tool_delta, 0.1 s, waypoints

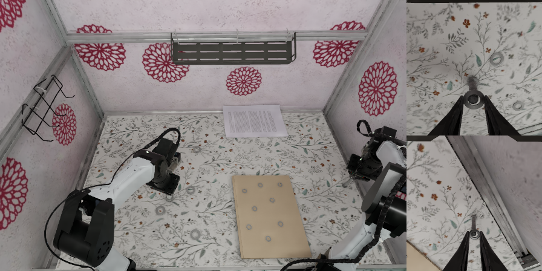R 569 803 462, 11 98 17, 85 0 -53, 18. L -135 800 411, 8 98 17, 93 -1 -37, 36. Camera 882, -1 77 64, 100 1 0

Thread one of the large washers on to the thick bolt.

R501499484501508499493 L500500500500499500493
